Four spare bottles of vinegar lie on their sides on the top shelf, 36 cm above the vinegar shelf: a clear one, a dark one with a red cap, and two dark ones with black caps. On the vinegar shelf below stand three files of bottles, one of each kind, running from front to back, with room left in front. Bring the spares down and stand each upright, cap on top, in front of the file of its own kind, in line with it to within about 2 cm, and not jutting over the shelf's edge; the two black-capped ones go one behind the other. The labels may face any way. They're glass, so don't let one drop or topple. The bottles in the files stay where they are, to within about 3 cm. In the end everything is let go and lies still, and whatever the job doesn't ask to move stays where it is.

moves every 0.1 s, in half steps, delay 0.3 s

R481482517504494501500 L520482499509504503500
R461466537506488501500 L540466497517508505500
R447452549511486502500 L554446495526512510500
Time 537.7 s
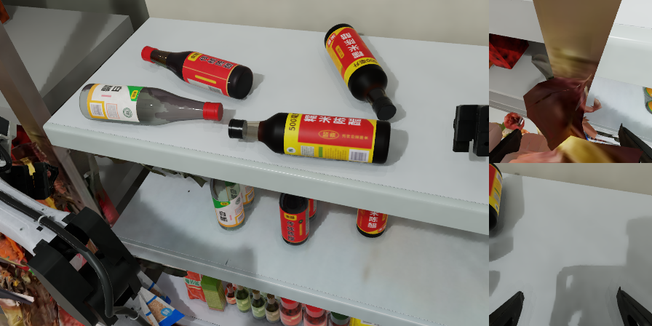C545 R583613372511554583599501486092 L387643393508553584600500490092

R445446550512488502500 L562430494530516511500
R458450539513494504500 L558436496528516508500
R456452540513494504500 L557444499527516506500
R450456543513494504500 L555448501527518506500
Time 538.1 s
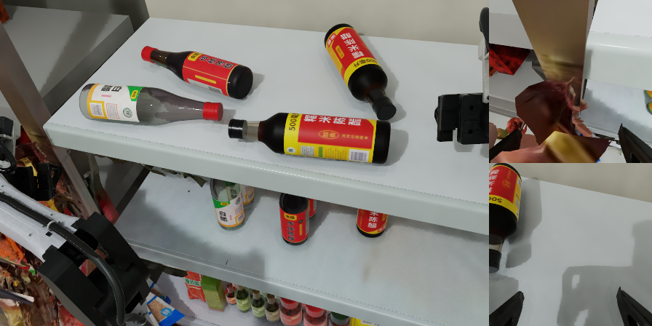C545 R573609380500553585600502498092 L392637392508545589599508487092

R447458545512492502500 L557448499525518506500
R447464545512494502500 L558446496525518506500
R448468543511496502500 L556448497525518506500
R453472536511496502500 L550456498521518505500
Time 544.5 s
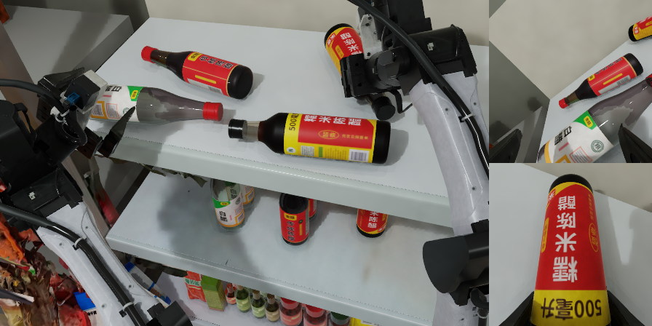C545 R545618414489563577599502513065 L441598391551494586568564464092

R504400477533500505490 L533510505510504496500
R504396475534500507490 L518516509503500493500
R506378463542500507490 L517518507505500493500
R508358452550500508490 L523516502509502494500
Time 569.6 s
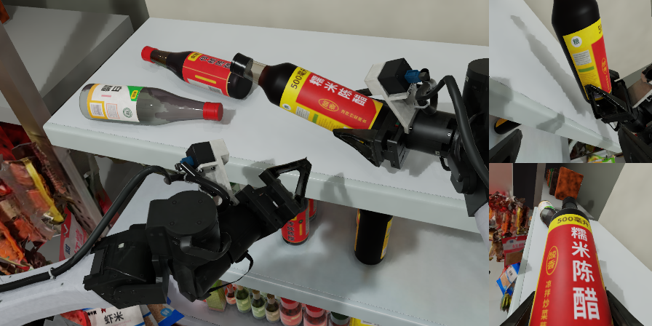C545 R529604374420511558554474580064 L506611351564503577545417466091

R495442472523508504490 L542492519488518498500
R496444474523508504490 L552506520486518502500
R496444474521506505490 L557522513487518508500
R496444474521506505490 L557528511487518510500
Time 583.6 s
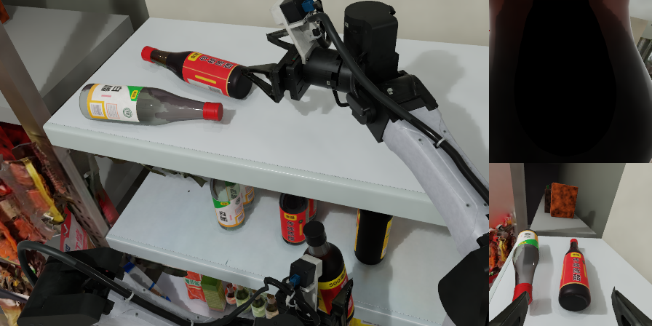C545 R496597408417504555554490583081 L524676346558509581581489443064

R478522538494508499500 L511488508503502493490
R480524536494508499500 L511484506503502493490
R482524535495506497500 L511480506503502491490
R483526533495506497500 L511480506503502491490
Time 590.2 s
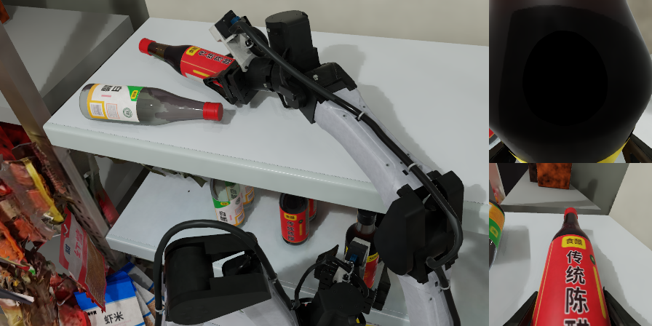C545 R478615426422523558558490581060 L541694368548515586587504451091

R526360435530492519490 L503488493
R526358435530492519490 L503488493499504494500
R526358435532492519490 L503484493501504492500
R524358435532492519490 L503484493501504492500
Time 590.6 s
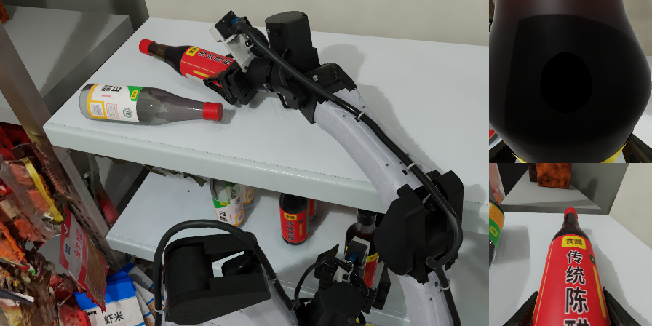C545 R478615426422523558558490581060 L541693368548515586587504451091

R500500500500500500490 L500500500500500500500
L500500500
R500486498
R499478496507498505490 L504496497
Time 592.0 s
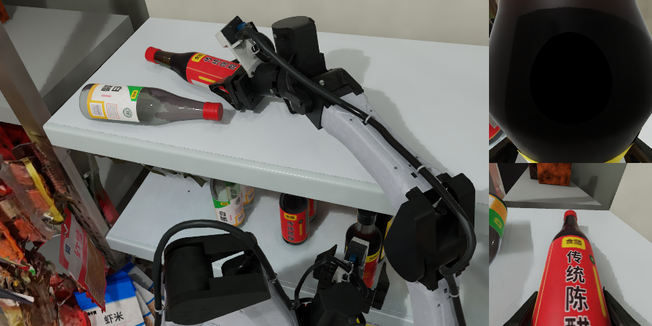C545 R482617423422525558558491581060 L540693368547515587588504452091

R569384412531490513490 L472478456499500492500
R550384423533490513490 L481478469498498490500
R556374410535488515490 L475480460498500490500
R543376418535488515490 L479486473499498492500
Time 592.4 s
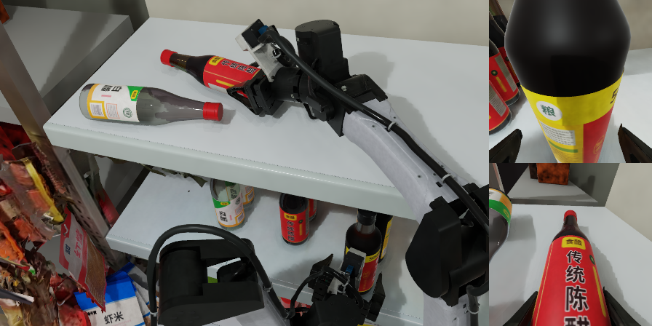C545 R490617419423524559559492580060 L536694362548516586587507451091

R532374424535488515490 L487486482499500492500
R521376432535488515490 L493488495499500494500
R524376427537488514490 L490490487
R525378429537490514490 L492490487
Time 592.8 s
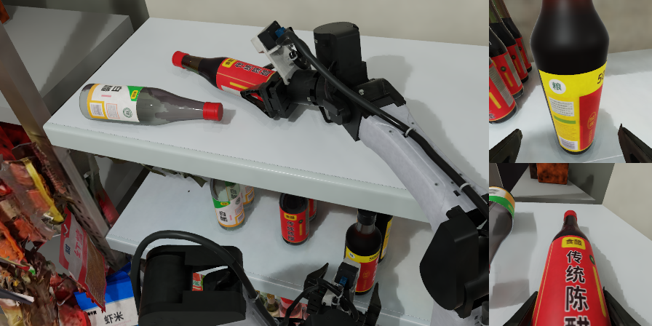C545 R495616416423524559559492580060 L534693357547515587587505452091

R525378429535490515490 L496490488499502494500
R523374431537490514490 L497492494499500494500
R543364416537490516490 L491474481493506493500
R543366418537490516490 L491474483493508493500
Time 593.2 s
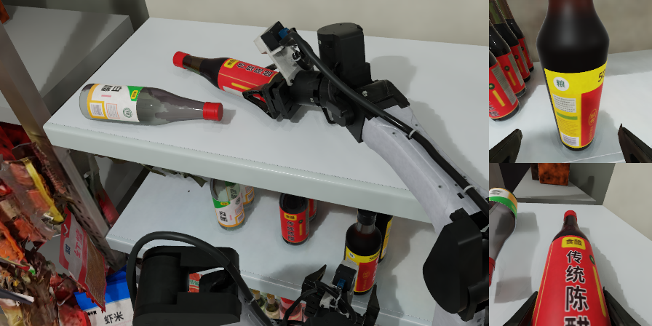C545 R496616415422523558558492581060 L533692356547515587588505452091

R536368421537490514490 L498470486493506485500
R522372427537490514490 L503488491496506488500
R536372413535488515490 L496480478493510493500
R535378417535488515490 L494482479493510493500
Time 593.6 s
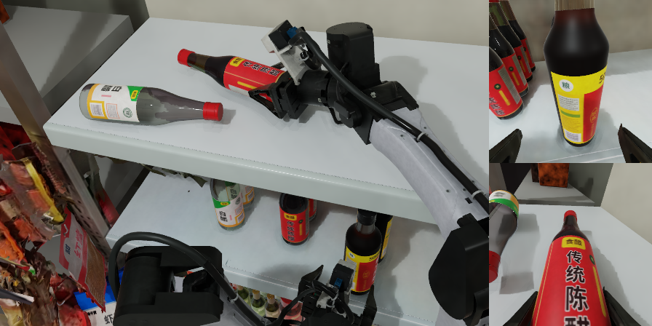C545 R500614413422521559559492580060 L531689355547516587587503452091

R531378420535490515490 L499478484494510489500
R527378420535490515490 L502486486492508491500
R534372401535492518490 L499470480488516490500
R531378406533492517490 L501466482488516488500
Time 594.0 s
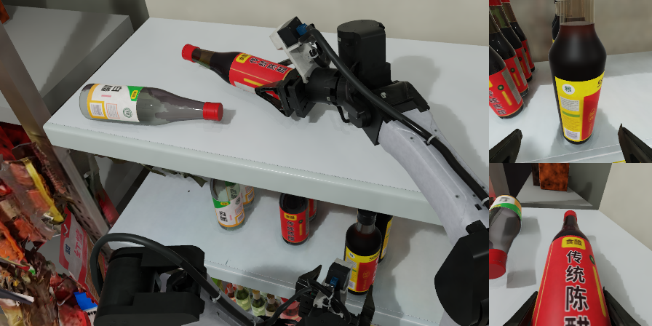C545 R503611411422519559559491580060 L530687354549517586587502450091

R528380414531494517490 L508470485491514483500
R533372403534496521490 L505472483488518488500
R528384412532496519490 L503480483489516492500
R533386407530498519490 L503464483488516486500
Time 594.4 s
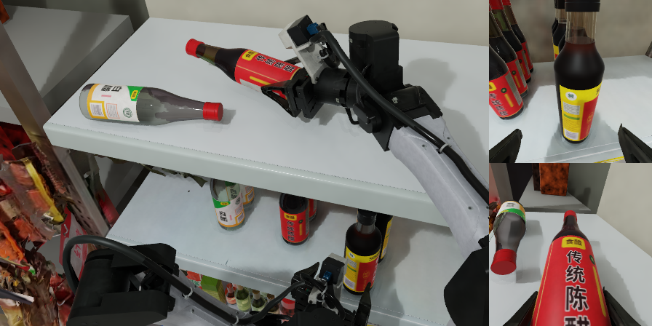C545 R505608407422516560560490580060 L529683352552518584585497448091

R536378397532502521490 L504448485485518482500
R533388405530502519490 L506456487487516484500
R536382397532506523490 L510428488485520472500
R530390412532504521490 L515448491489516480500
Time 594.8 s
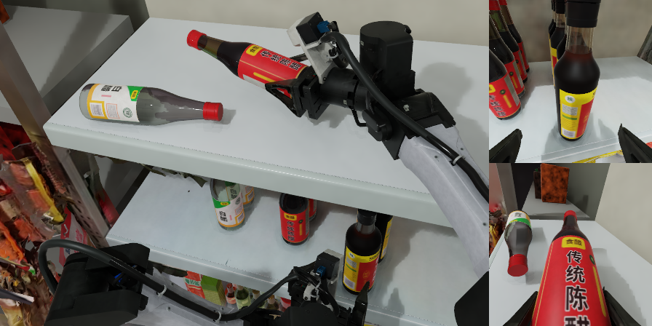C545 R507604401422511562561492579060 L527679351557521580582494443091

R535392403530508523490 L513426492486518476500
R529400416530508519490 L515438491487516480500
R532398401530510523490 L505420491484520474500
R538392386531512529490 L494412491482524475500
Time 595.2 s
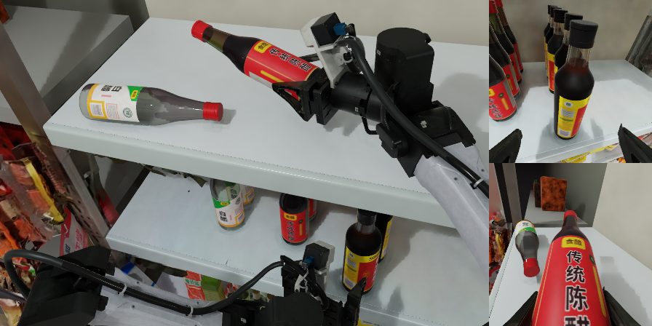C545 R510599395424504564564492577060 L526674350561522576579488440091

R536398399531510527490 L498424490484522476500
R539392394531512529490 L502416488483524472500
R545396393532514533490 L495420485482526477500
R550406388531516538490 L483404483480528475500
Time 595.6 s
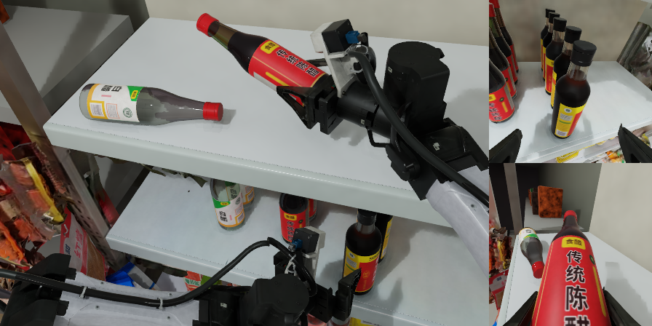C545 R512595386427498568568494573060 L523664350567522571574477437091

R556406387531518539490 L479386481479530471500
R552410410528516534490 L493410481484526474500
R557416418526516534490 L492416477484526476500
R562424421527518538490 L484420474483528483500
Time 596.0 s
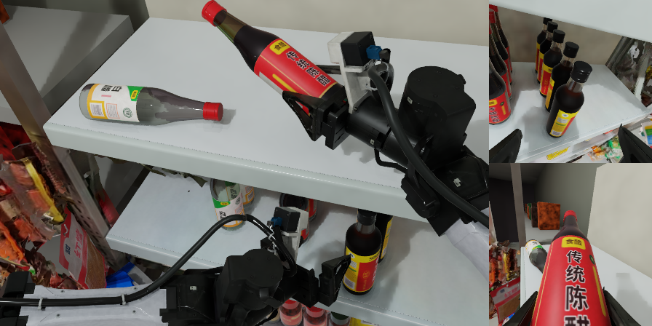C545 R515590374432485572573497569060 L517653351574523563567466434091

R565432414525518540490 L470402477483528481500
R560432423522514535490 L482406475486526478500
R567430424524514537490 L483408472485526480500
R570434423525516540490 L477414473482524489500
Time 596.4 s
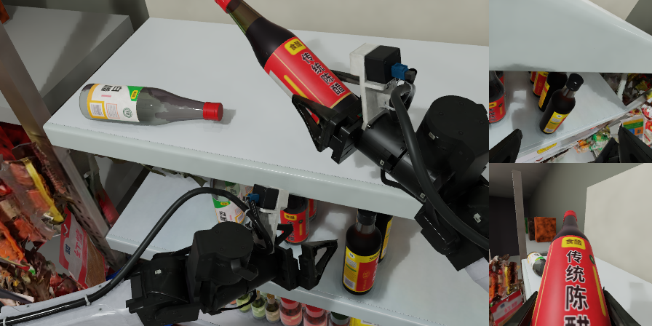C545 R518587366438475574576502564060 L512643350579525556561457433091

R570442422523516543490 L472400476482524487500
R573448425523516541490 L476392480484522486500
R578454434521518541490 L479400483484524488500
R580460442520518537490 L485408484486522490500
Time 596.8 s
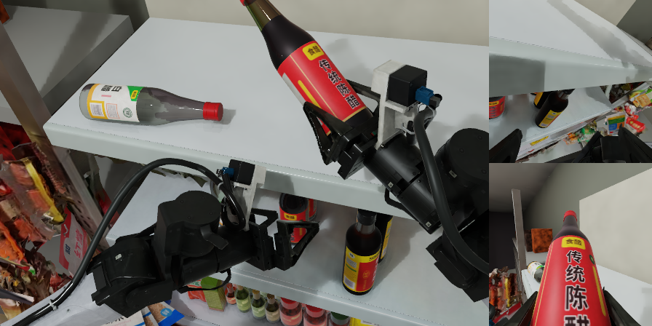C545 R521586360444466576578507562060 L506633350581528551558451435091

R573470449518518534490 L487406484490524487500
R564476455515516532490 L487402482494526487500
R556482460515514530490 L487404482498524486500
R543492468512512526490 L492402477499528484500
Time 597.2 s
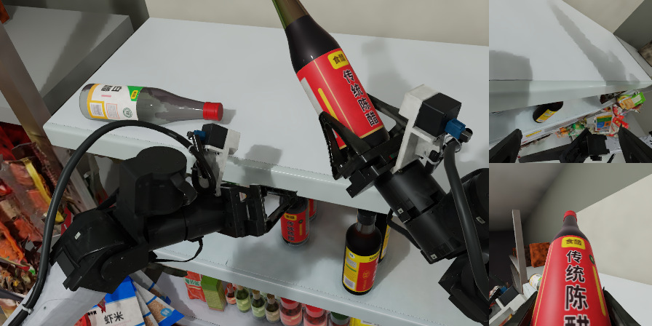C545 R526585353454455577581516557060 L500621352582532548557443440091

R534502474510512525490 L494398475499530484500
R527502477509510519490 L498410476501530484500
R506508487508508513490 L506414477503534483500
R490508491508508509490 L510422476501534484500
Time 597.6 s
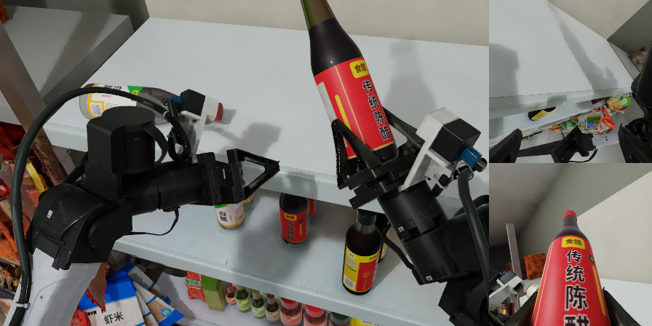C545 R528588350465448578581525553060 L495606354584531544553437444091

R484504490508504509490 L513424480503532483500
R482504489509500503490 L513440478506528485500
R482502489510498500490 L511450478506524487500
R486492486512496502490 L508456476506522489500
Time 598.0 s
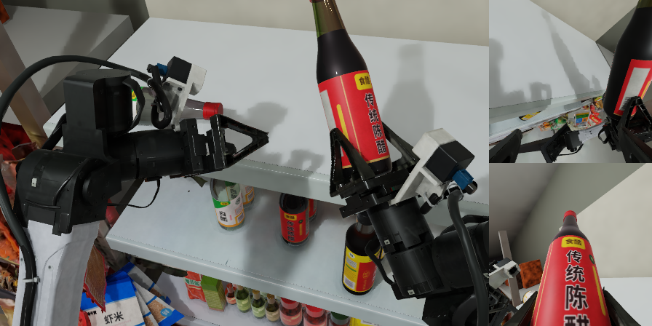C545 R527591351473447581582532548060 L494598355588529537546432443091

R492480479513494506490 L507460479506520489500
R500472478515492508490 L505466483506518489500
R500472478515492508490 L505468483507516491500
R498474478515490508490 L505468481507516491500
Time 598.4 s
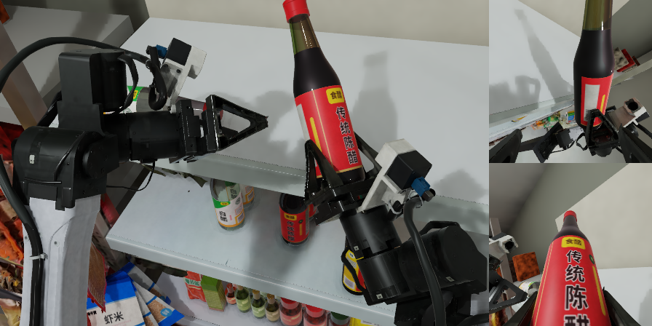C545 R521597353473452584585530544060 L495593354591527531540430441091

R494476477515490508490 L505468481507516491500
R492476477517490507490 L503470483507514491500
R498472476517490505490 L503474483507512491500
R502470477519488505490 L503478481507512493500
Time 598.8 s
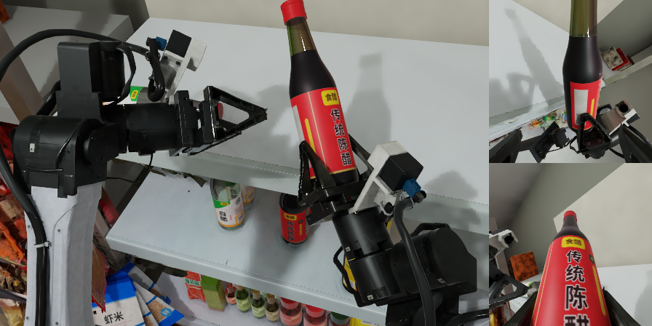C545 R519599354475453585585532543060 L495591355593525528537429441091

R508464474519488505490 L503480481507510493500
R508464474519488507490 L503480481507510495500
R508462472519488507490 L503482483507510495500
R508462474519488507490 L503482483507510495500
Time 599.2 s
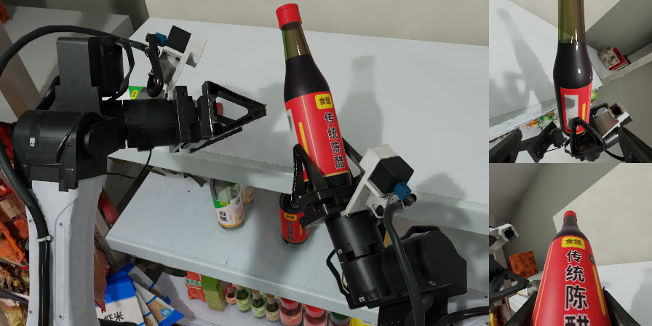C545 R518600354475454585585532542060 L495590355594524526535428440091

R508462474519488507490 L503484483507508495500
R508462472519486507490 L503482483507508495500
R508462472519486507490 L503484483507508495500
R508462472519486507490 L501484484507508495500
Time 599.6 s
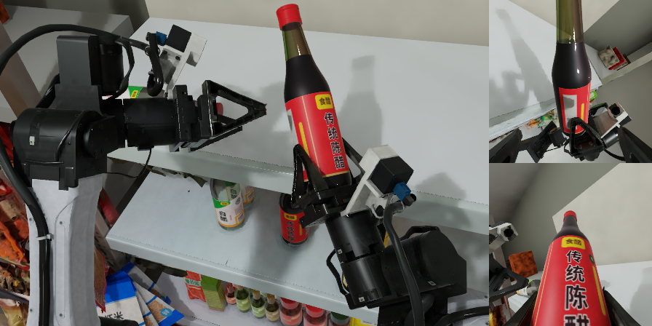C545 R518600354476454585585532541060 L496590355594524526535428440091

R508462472519486507490 L501484484507508495500
R508462472519486507490 L503484483507508495500
R508462472519486507490 L503484483507508495500
R508462472519486507490 L503484483507508495500
R506462475519488507490 L502484486507508495500
R502466477517488505490 L502484486507508495500
R495476483514490500490 L504484485507508495500
R489484486512492496490 L503484483507508495500
R488486488512492496490 L504484485507508495500
R490486487512492496490 L504484485507508495500
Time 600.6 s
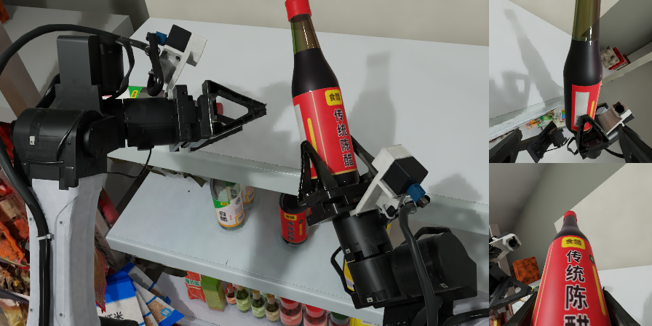C545 R520597352476450583583534544060 L496590355594524526535428440091

R490486487512492498490 L502484486507508495500
R490486487510492498490 L502486486505508495500
R490486487510492496490 L504484485507508495500
R490486487510492496490 L503484483507508495500
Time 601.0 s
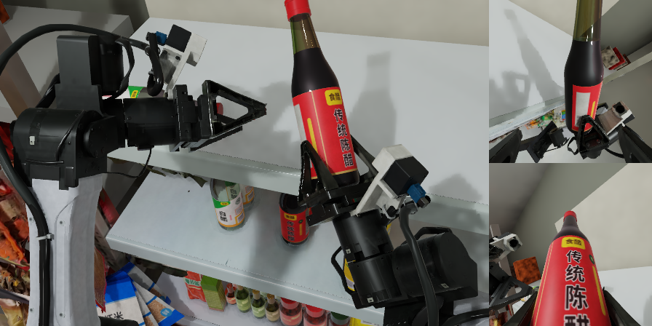C545 R520597352476449583583533545060 L496590355594524526535428440091

R490486489510492496490 L503484483507508495500
R490486489510492496490 L502484486507508495500
R490486487510492498490 L502484486507508495500
R490486487510492498490 L504484485507508495500
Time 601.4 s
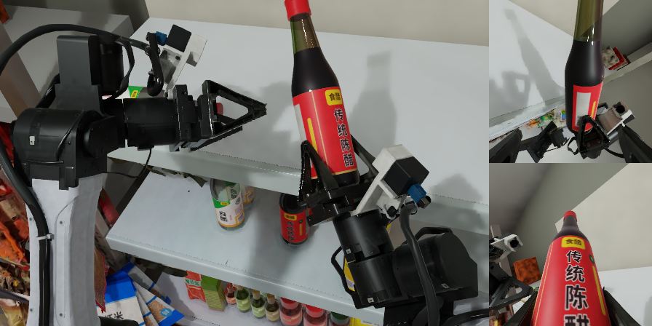C545 R520597352476449583583533545060 L496590355594524526535428440091

R492486487510492498490 L503484483507508495500
R490486489510492498490 L522486488505510493500
R490486491510492498490 L543490493503512491500
R489486492510492498490 L563500500494512491500
R486486490510492498490 L569502503493508493500
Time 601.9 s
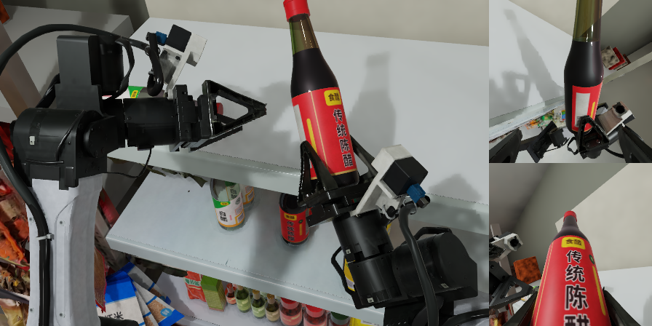C545 R520597352476450583583533545060 L498588356594522525533430436091

R487488492510492498490 L566504509491506493500
R487488492510492498490 L559506517491502495500
R487490492510492498490 L550510520489500498500
R486490490510492498490 L541510516492502499500
